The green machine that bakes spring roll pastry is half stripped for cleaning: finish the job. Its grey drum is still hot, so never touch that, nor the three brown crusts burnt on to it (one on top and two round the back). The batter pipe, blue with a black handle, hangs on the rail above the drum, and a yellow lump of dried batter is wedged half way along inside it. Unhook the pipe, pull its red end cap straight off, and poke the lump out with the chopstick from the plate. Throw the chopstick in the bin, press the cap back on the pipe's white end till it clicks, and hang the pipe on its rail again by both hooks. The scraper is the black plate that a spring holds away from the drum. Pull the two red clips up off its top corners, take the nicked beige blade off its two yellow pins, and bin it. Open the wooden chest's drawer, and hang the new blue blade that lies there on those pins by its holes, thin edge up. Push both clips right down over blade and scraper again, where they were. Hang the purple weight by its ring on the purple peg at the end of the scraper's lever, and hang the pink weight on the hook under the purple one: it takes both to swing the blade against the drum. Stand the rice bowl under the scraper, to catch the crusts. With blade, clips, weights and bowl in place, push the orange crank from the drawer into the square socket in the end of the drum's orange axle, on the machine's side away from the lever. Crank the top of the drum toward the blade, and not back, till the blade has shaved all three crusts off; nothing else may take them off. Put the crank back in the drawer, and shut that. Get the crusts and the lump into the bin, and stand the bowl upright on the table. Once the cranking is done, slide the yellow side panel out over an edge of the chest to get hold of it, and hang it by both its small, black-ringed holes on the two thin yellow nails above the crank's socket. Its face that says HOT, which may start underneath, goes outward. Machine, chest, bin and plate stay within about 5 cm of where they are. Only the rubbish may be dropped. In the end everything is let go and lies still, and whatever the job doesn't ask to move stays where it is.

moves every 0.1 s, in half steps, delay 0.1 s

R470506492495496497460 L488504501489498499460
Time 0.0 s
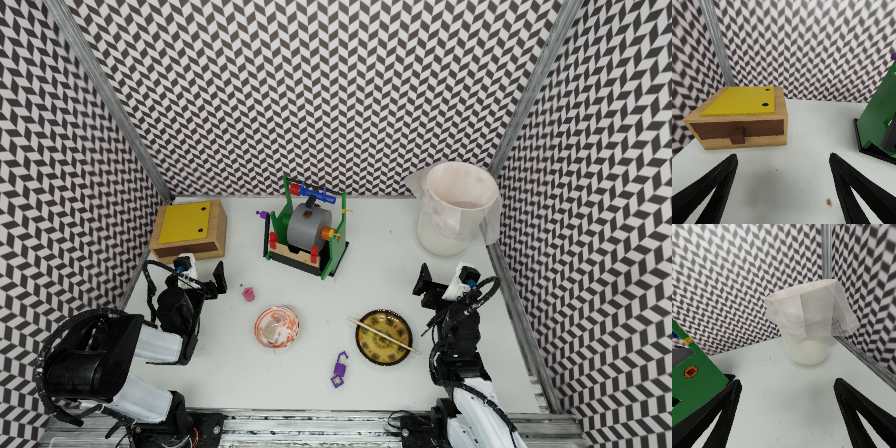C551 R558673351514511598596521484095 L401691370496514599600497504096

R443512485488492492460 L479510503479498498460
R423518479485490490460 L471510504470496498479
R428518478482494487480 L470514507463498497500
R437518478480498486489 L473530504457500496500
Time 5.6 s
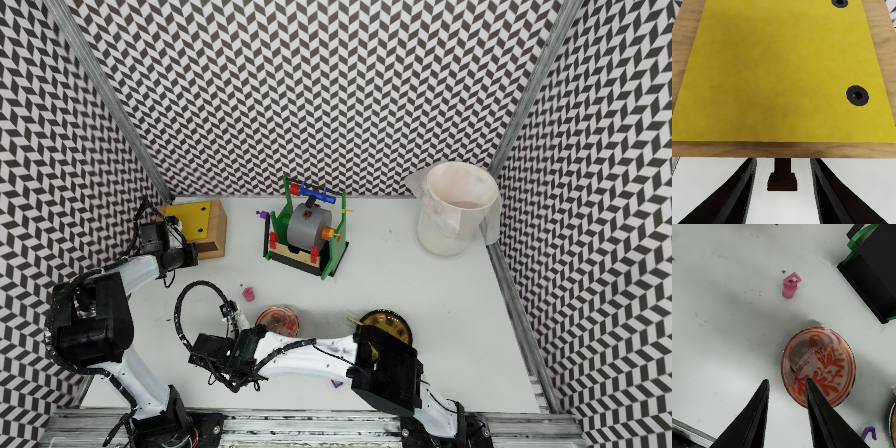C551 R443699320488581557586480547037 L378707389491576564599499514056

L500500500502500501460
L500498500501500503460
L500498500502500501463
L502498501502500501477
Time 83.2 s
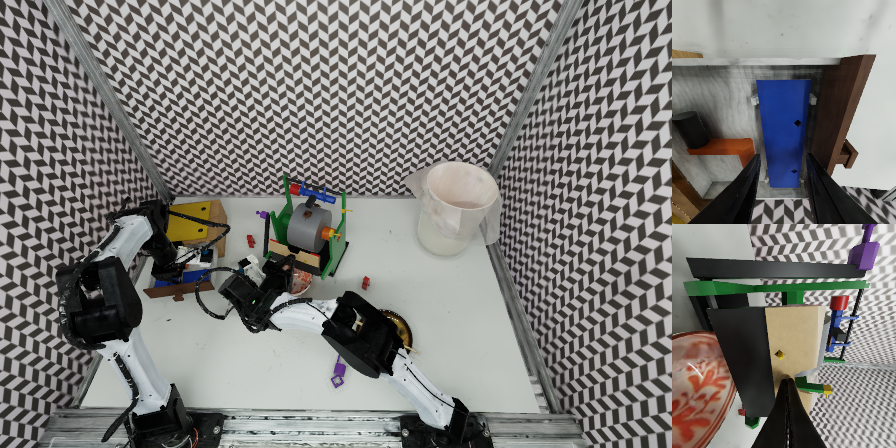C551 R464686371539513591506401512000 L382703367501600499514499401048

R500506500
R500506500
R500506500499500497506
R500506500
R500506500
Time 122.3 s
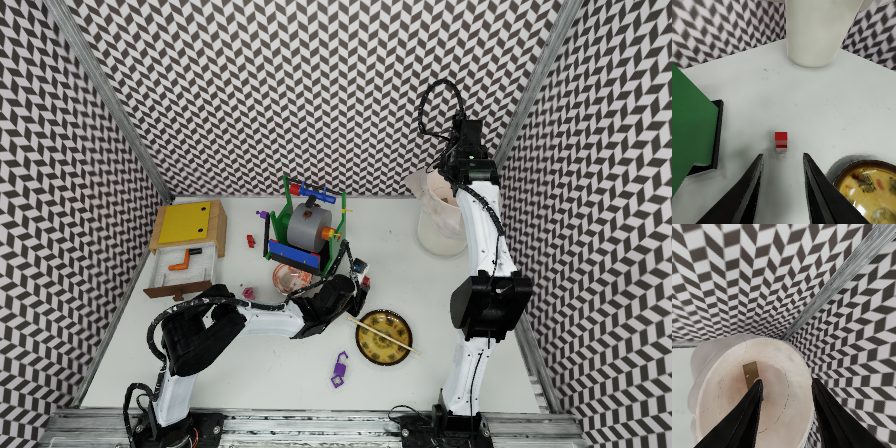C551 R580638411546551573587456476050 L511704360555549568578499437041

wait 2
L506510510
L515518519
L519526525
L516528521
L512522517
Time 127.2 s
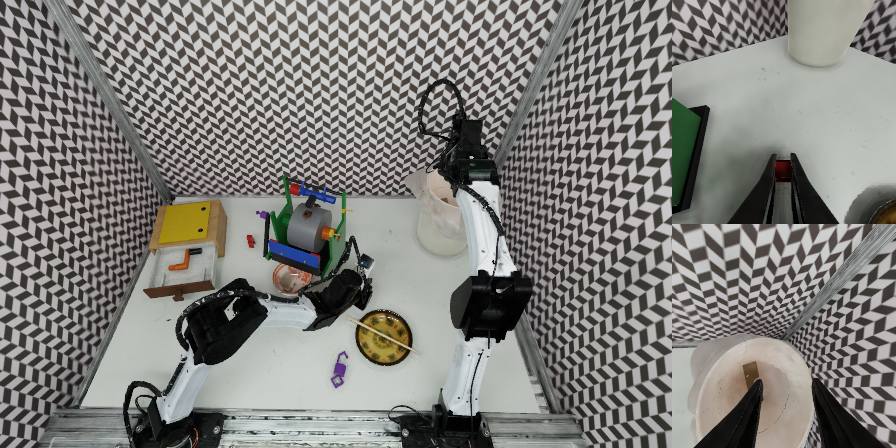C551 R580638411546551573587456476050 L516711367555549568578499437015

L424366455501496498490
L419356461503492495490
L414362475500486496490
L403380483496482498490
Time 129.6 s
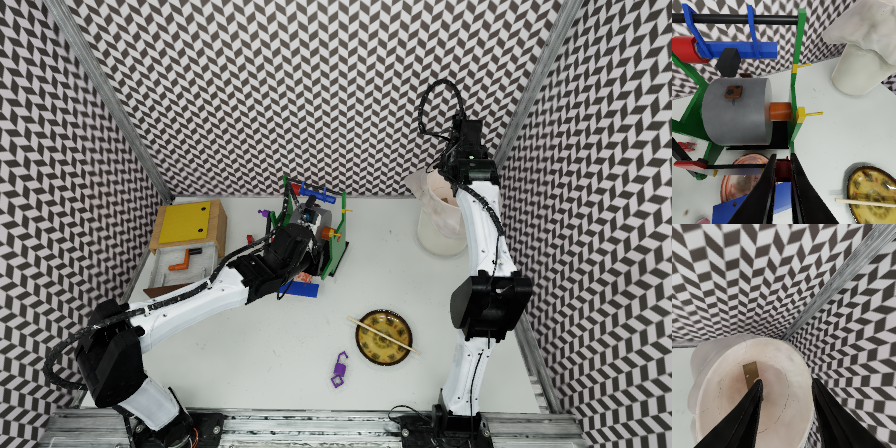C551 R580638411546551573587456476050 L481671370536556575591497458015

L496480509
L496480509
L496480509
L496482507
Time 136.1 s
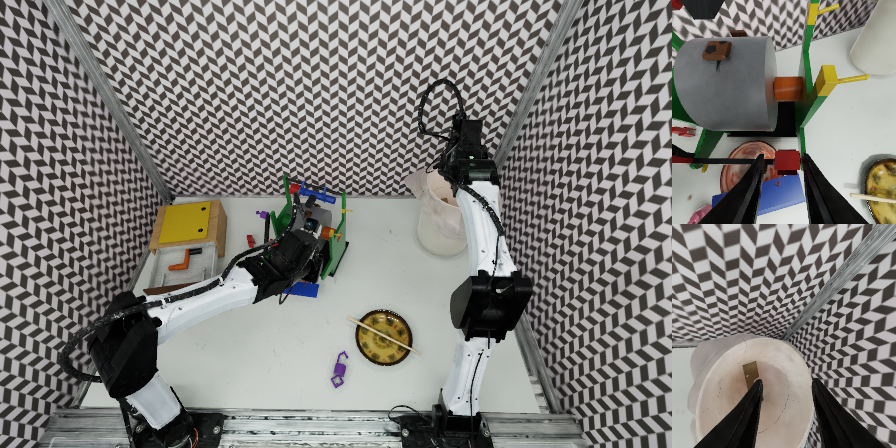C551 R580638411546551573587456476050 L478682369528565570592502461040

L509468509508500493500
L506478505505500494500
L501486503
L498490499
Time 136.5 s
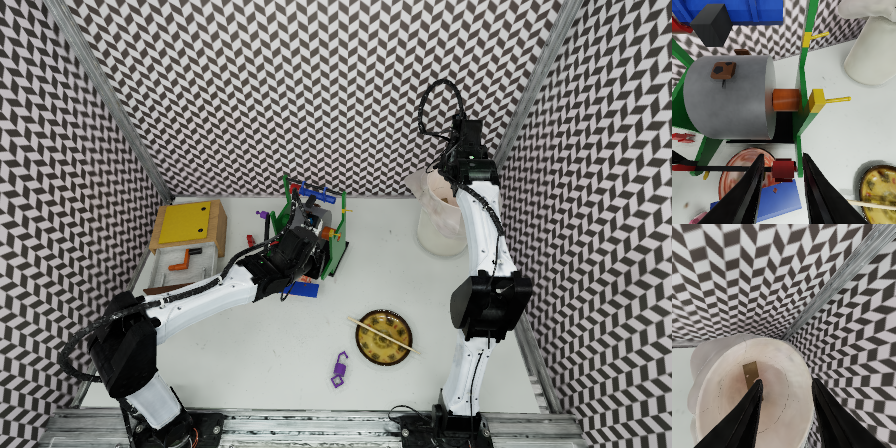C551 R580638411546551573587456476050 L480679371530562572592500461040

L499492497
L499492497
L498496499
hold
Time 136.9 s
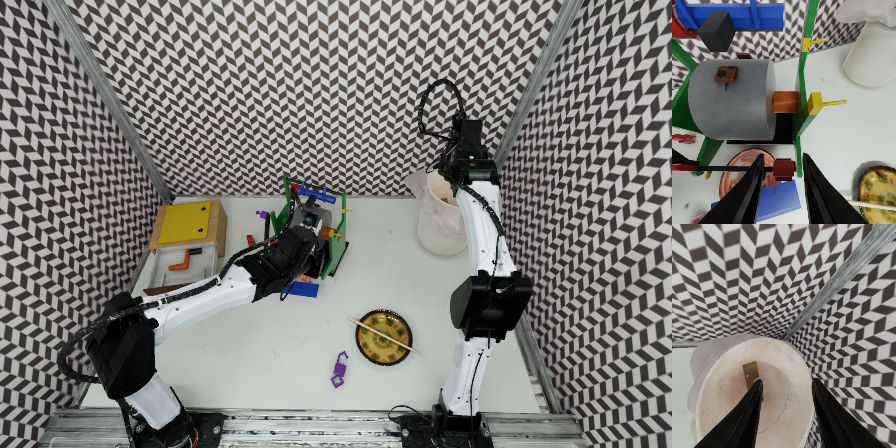C551 R580638411546551573587456476050 L480677371531561573592500461040

hold
hold
hold
L500504500499500502460
L501504498499500502460
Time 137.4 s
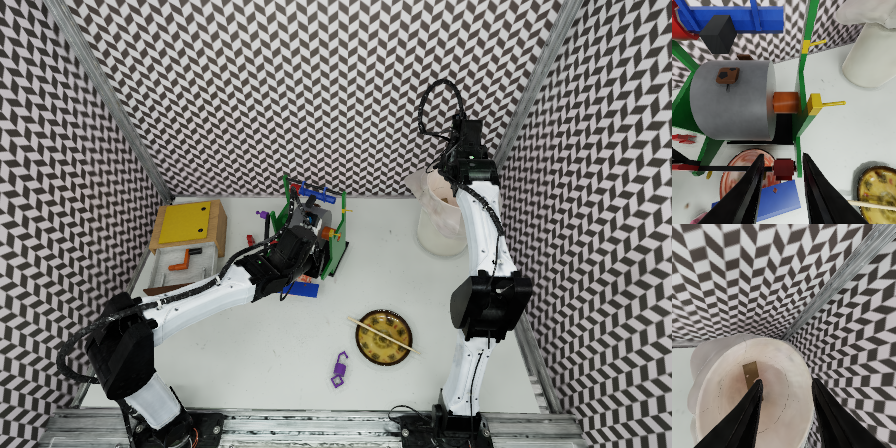C551 R580638411546551573587456476050 L480677371531561573592500461029

L501504498499500502482
L500504500499500502486
L498504499499500502486
L498504499499500502486
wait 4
L499492502
L500480504
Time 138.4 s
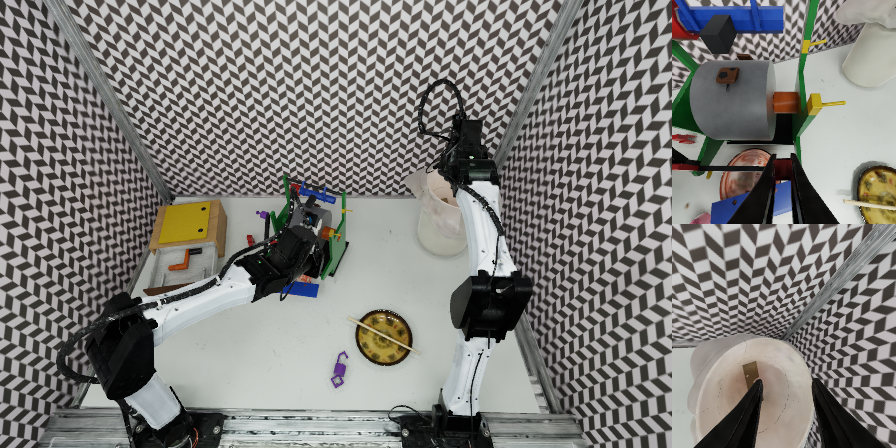C551 R580638411546551573587456476050 L480677371531561573592500461016

L502468505
L504460506
L507452495500504500490
L513446484500506500490
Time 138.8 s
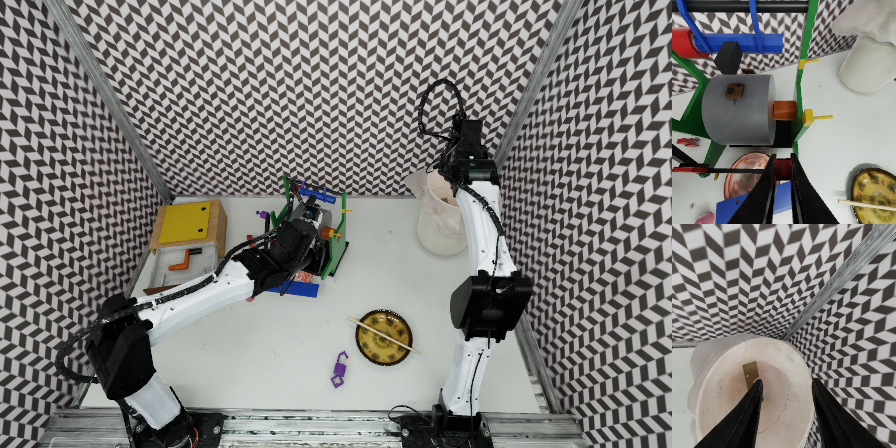C551 R580638411546551573587456476050 L481671372531560573592499461016

L528462458503514499490
L544476435506522496490
L550488422509526496490
L554522446509522496490
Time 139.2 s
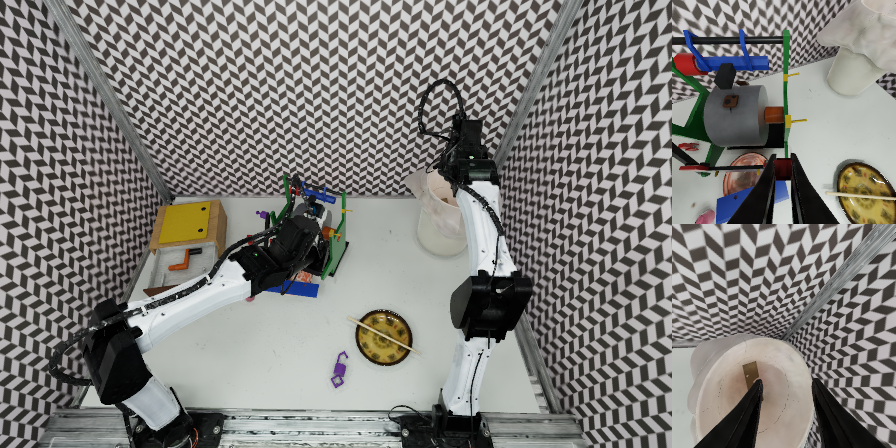C551 R580638411546551573587456476050 L485665367537558572590499456016

L555550479509518496490
L558566500507514495490
L564582510506512496490
L571592511504512497490
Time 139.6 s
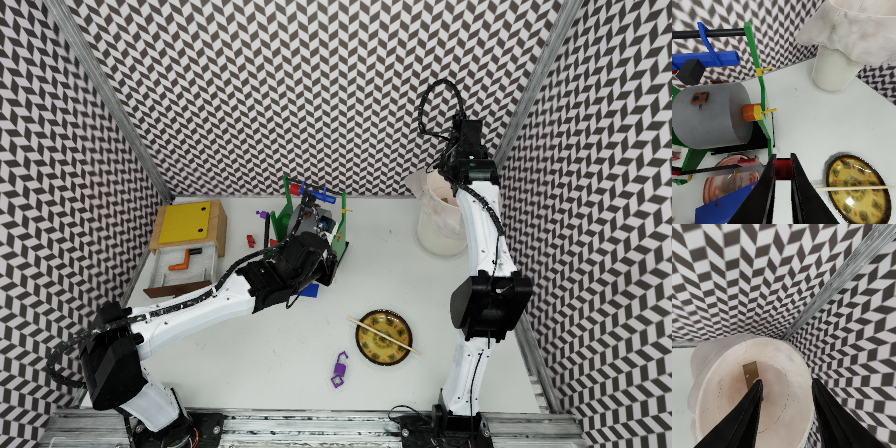C551 R580638411546551573587456476050 L492669362543555572586499449016

L569592510504512496490
L568590512504512496490
L566586511507512495490
L566586511507514495490
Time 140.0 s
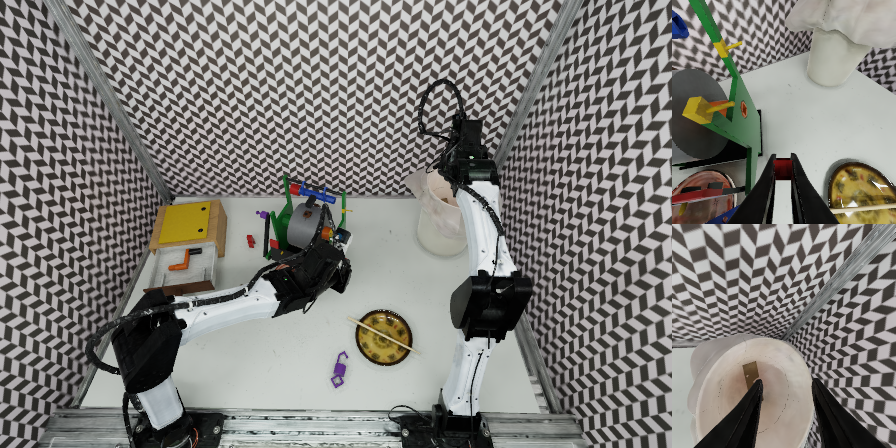C551 R580638411546551573587456476050 L500682365546554571584499446016

L565586508507514495490
L565586508505514494490
L563580507505512494490
L552556504504510496490
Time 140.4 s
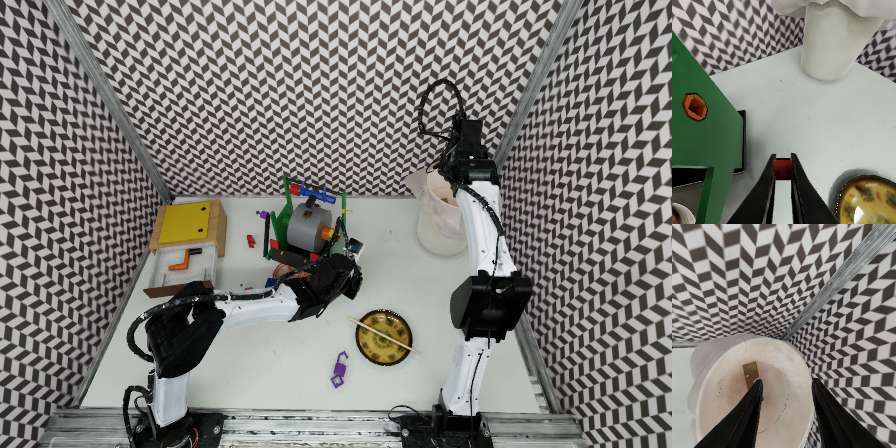C551 R580638411546551573587456476050 L508695367549553570582500442016

L549536505505510494490
L547524505507510490490
L540518505506508492490
L528534498504508496490
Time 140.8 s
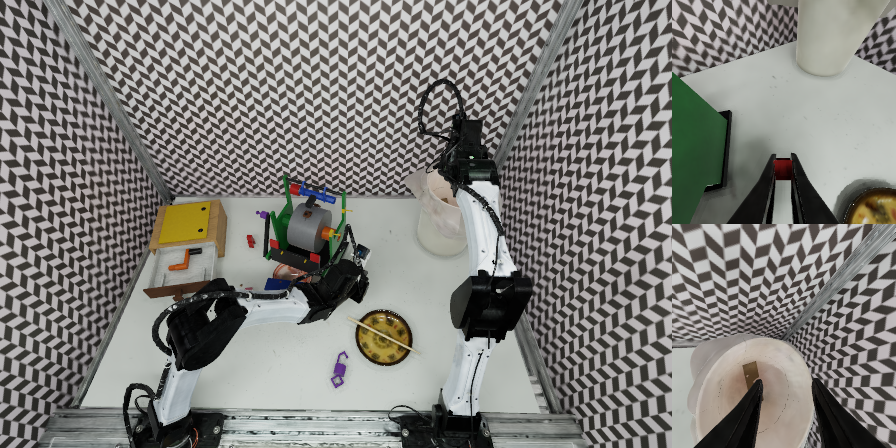C551 R580638411546551573587456476050 L513702368551551569580500441016

L519540494501506498490
L517540493501506498490
L515542492501506498490
L512540490500506500490
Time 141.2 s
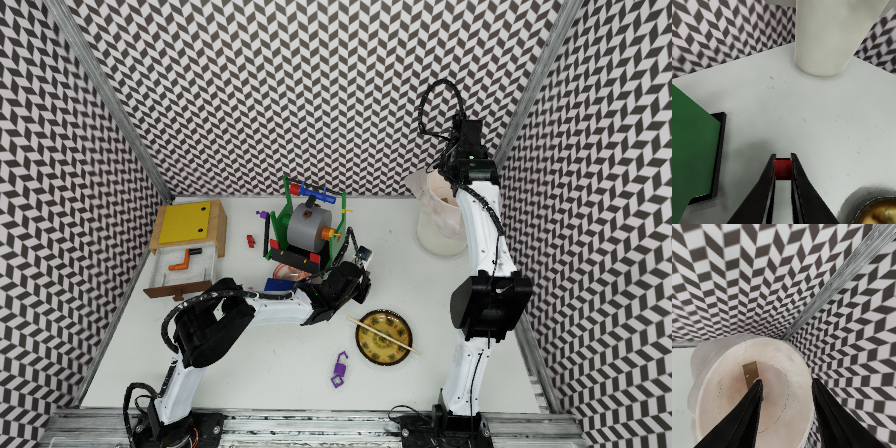C551 R580638411546551573587456476050 L515704369552549570580499440016

L510542489500506500490
L508544488499506502490
L506550487499506502490
L505552485498506504490
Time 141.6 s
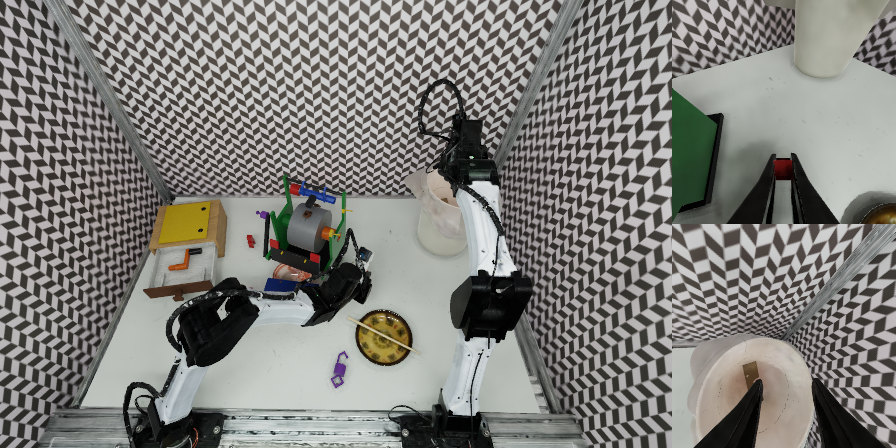C551 R580638411546551573587456476050 L516705370553548570580499440016

L504548484496506503490
L504542484496506503490
L504538484496506503490
L503540486496506503490
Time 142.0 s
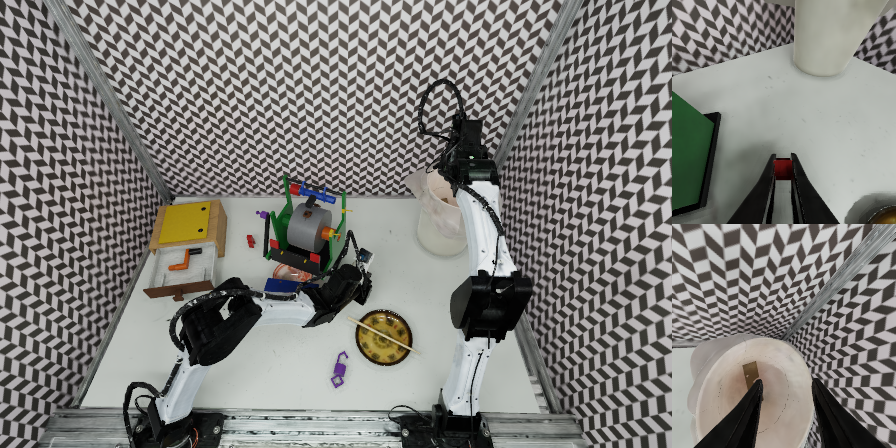C551 R580638411546551573587456476050 L516706370554547570580499440016

L501540485496506504490
L500538487497504505490
L501524489
L503506495
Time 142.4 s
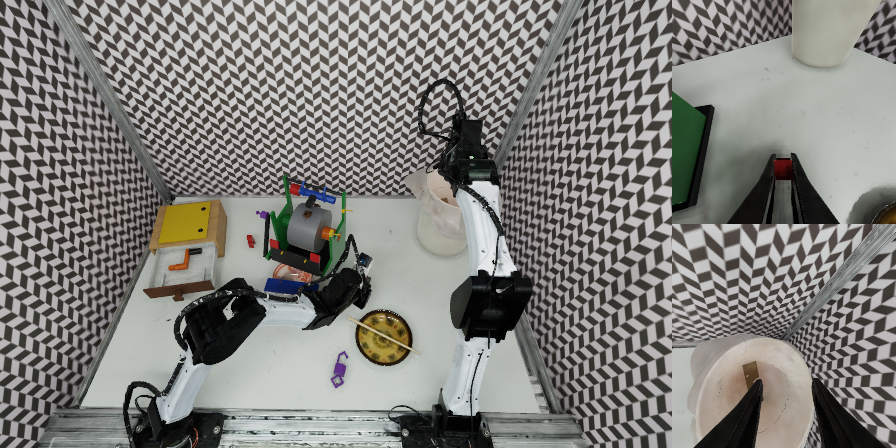C551 R580638411546551573587456476050 L516711368554549568579499439016

hold
hold
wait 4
L499500502500500500526
L498500504500500500526
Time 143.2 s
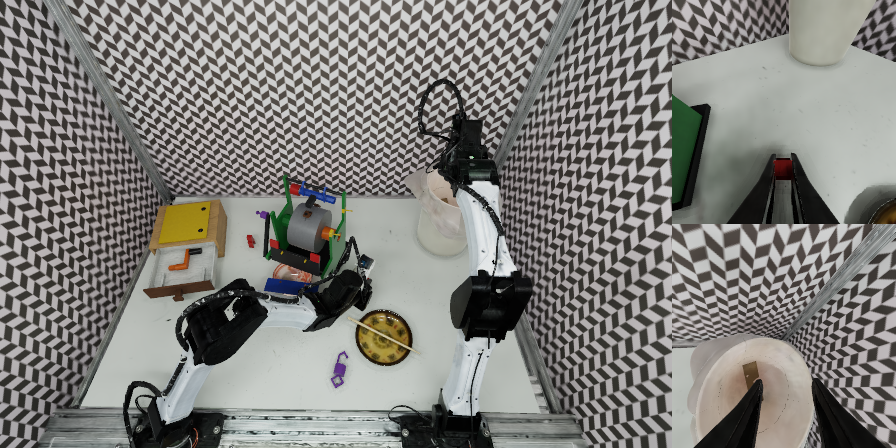C551 R580638411546551573587456476050 L517711367554549568578499438017

L499500502500500500521
L497500501
L499500502
L499500502
L488484487
L478470473
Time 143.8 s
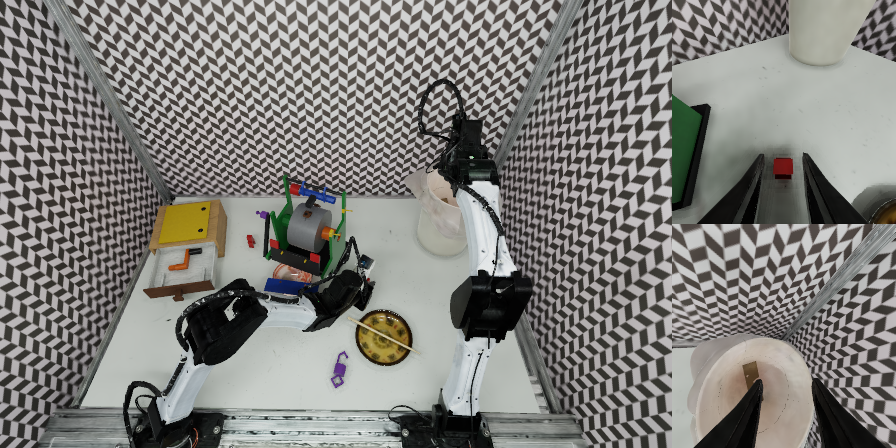C551 R580638411546551573587456476050 L516712367554549568578499438040

L463450462499502502500
L463414457
L451378460500512504513
L434370458496522516513
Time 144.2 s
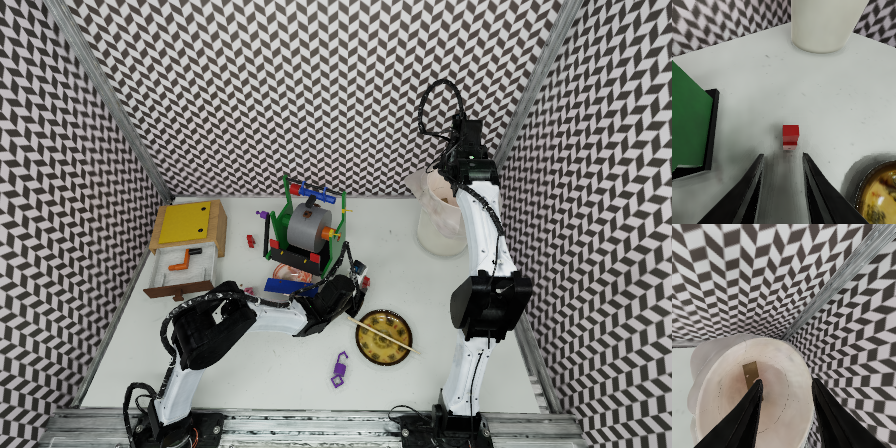C551 R580638411546551573587456476050 L510710362553553566578501437043

L414378457492530530508
L400396454488534537500
L391418450484536546500
L391430441480538548500
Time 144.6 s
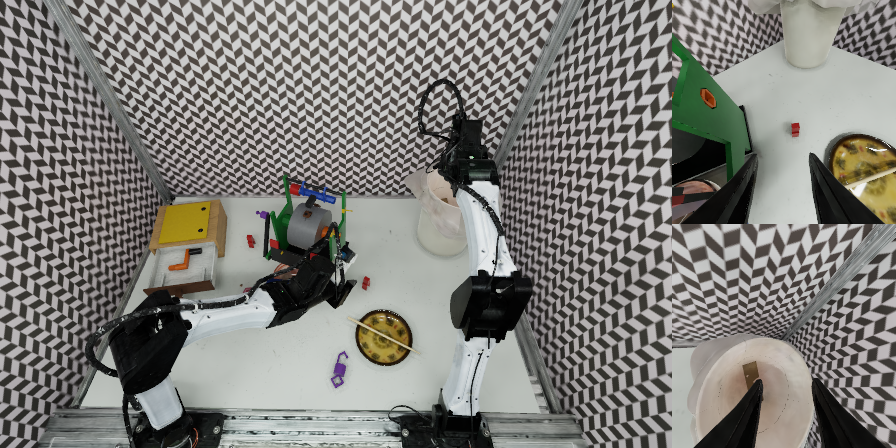C551 R580638411546551573587456476050 L499688358556557560569507428053

L395424436478542547500
L394412435479542546500
L396424439479542546500
L400442441479542546500
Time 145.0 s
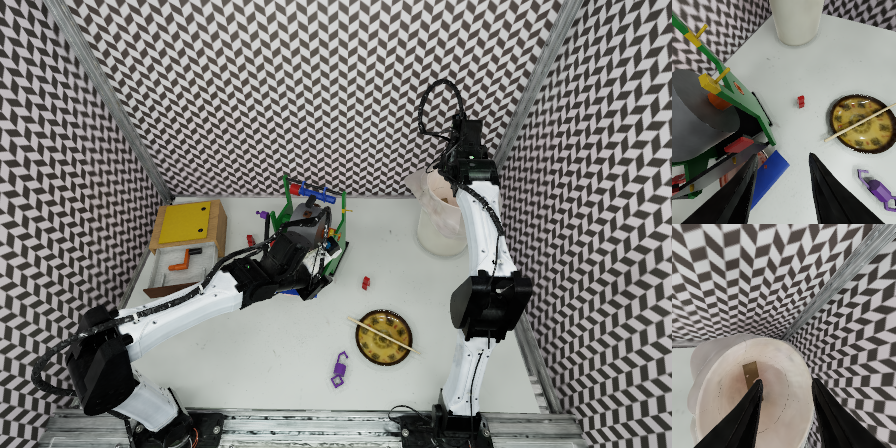C551 R580638411546551573587456476050 L484675353551572547554515417053

L407480449478542547500
L415504455478542549500
L427528468476542548500
L438544480477544546500
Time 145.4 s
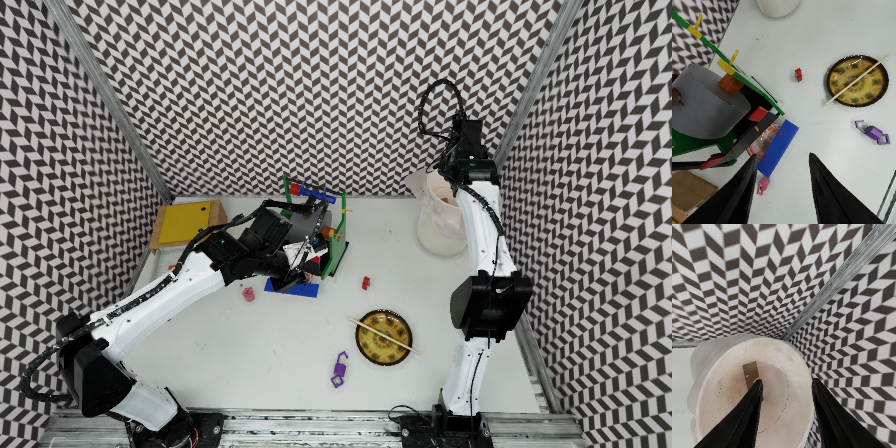C551 R580638411546551573587456476050 L473669350542584534536519409053

L443560489477542546500
L447562494478542543500
L453558499481542542500
L455556504482542540500
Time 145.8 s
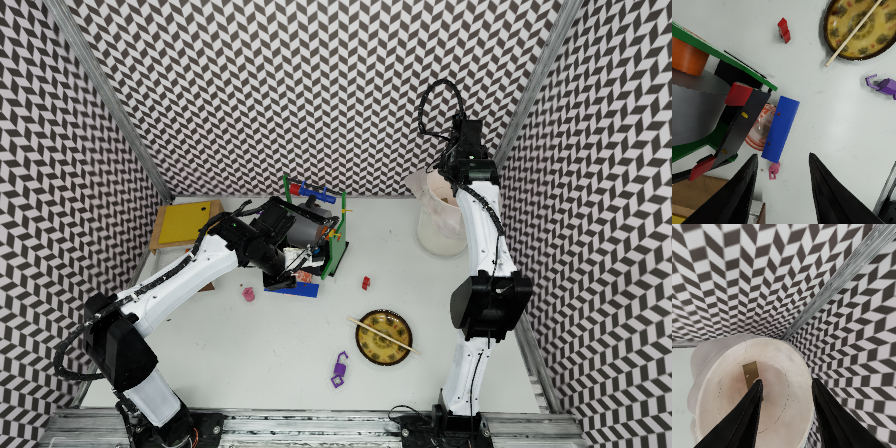C551 R580638411546551573587456476050 L466680352527595518514515402053

L453554510484540541500
L450554511484538541500
L456534503488528532500
L463520497490522524500
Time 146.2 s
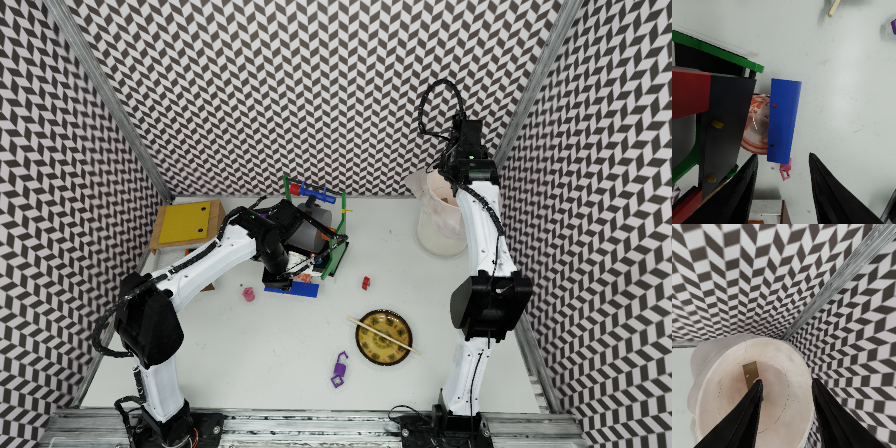C551 R580638411546551573587456476050 L461691356512599508493509401053

L467508495492518521500
L474500494493512514500
L479498492494506513500
L482504491493502510500
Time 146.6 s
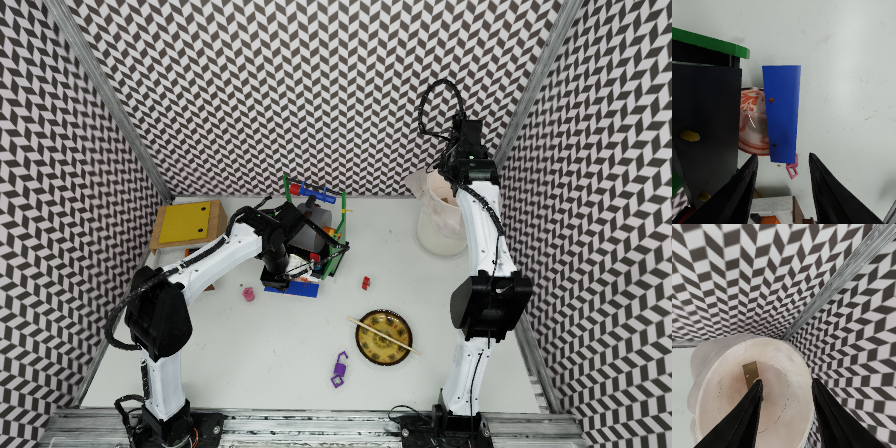C551 R580638411546551573587456476050 L459694357505600506483507402053

L486510493494500508500
L488520496492500507500
L490524497493500505500
L491524500495498506500
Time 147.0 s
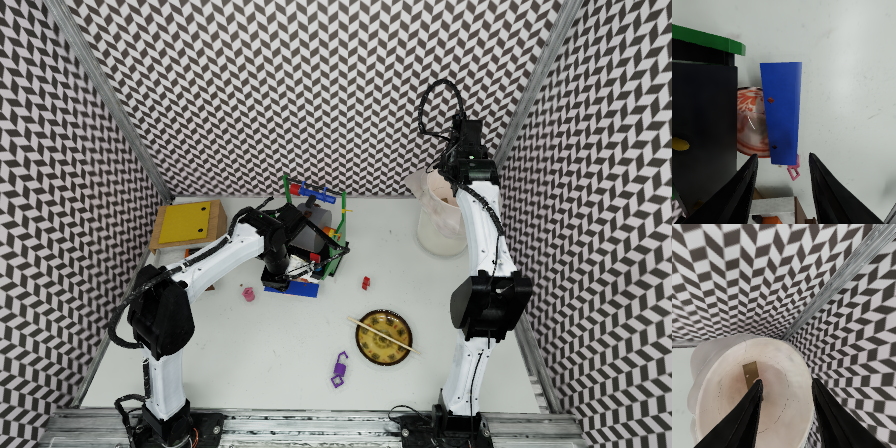C551 R580638411546551573587456476050 L459696358504600506482506402053

L489516495495498506500
L488516492493498505500
L488518492493498505500
L488522492493498505500
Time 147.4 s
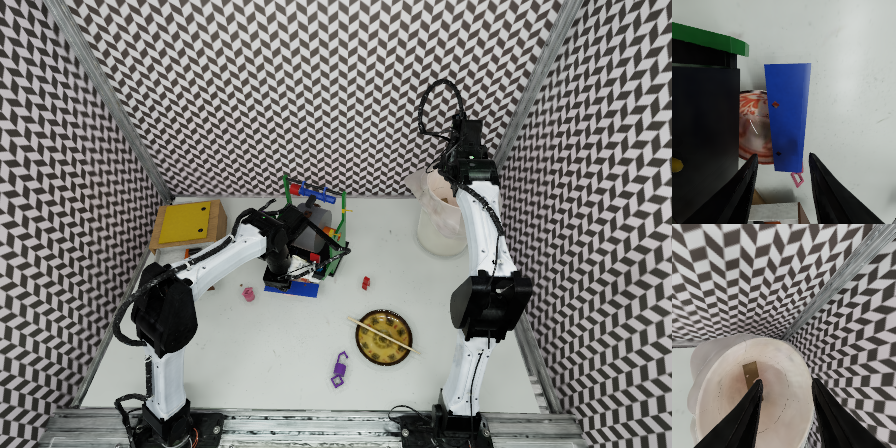C551 R580638411546551573587456476050 L460698359504600507482507402053

L488524492492498507500
L487520491492498507500
L487514491493498505500
L486508488493498505500
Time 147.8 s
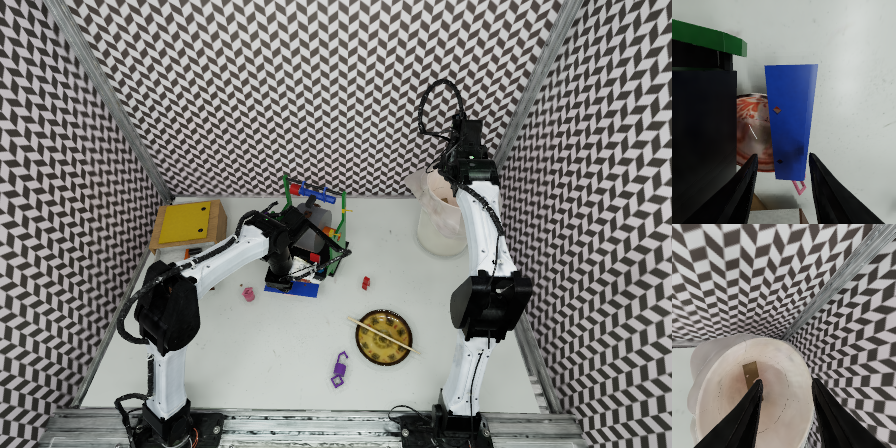C551 R580638411546551573587456476050 L460701360504600506482507402053

L484504487493498505500
L485504486493498505500
L483504485493498505500
L483504485492498507500
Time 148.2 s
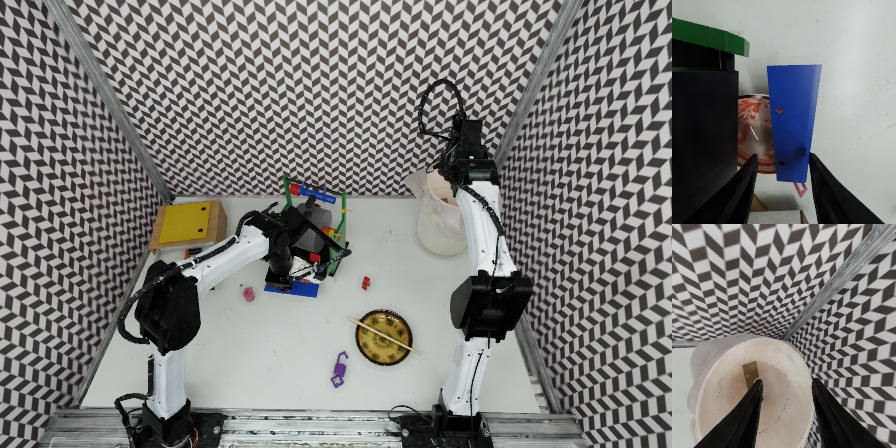C551 R580638411546551573587456476050 L460702360504600507482507402053

L485502486493500505500
L488500487493500505500
L491498491494500504500
L496498494
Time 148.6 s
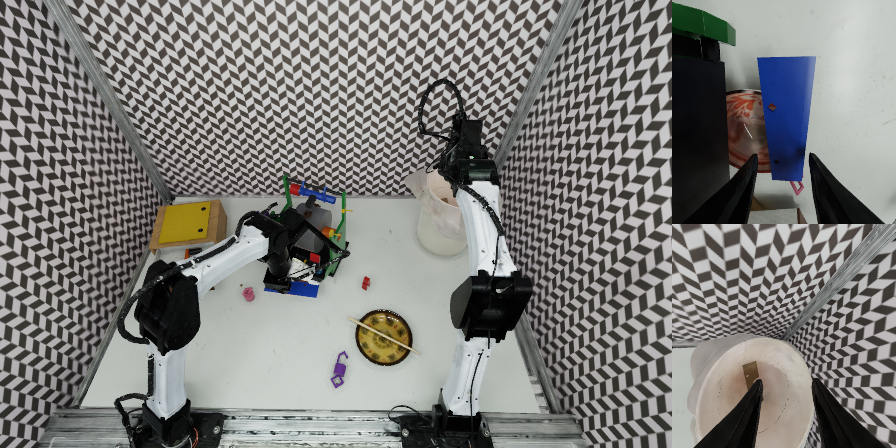C551 R580638411546551573587456476050 L458702359502600504483504402053

hold
L504498502
L506496505
L506494505
